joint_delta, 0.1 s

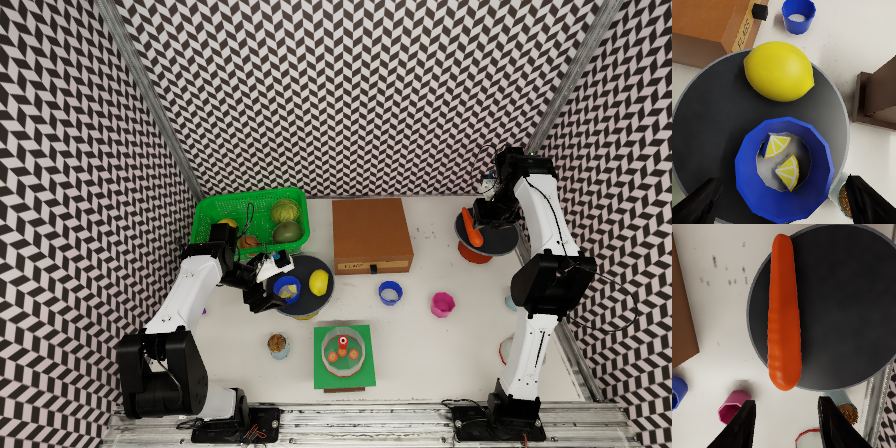R joints -6 123 131 -87 -2 -6, 444 -344 198, 18 1 -98, -1 -100 -1, 44. L joints 3 83 64 -61 39 74, 281 215 161, 16 -62 -77, -96 -26 1, 87. Camera -111 55 892, 63 1 -77, 0 -100 -2

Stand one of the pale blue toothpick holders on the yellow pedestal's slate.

R500500500500500500499 L525491545431508539501
